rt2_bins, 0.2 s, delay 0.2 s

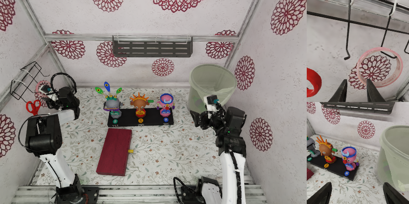R 297 -283 310, 87 37 -32, 40 -92 0, 81. L 446 530 241, 28 96 0, 95 -27 15, 30. Camera -134 -58 887, 64 -1 -77, -1 -100 1

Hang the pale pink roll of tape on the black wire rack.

1 128 128 128 128 128 128 39 128 128 128 128 128 128 173
